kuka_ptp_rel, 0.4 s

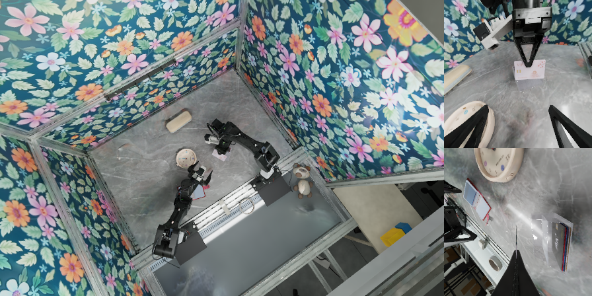R joints 16 100 78 -71 -30 -15, 269 -141 118, -20 46 -86, 45 -74 -50, 1. L joints -45 86 28 37 17 13, 243 -16 122, 41 -84 -35, -91 -40 -11, 94. Camera 51 -19 1388, 18 -12 -98, -54 -84 0

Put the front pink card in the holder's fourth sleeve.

R: PTP_REL {A1 4.87, A2 -6.08, A3 -11.42, A4 16.10, A5 -6.67, A6 15.42}
R: GRIP(0.0)
L: PTP_REL {A1 10.63, A2 -8.27, A3 2.53, A4 -23.35, A5 12.77, A6 15.09}
L: GRIP(95.2)
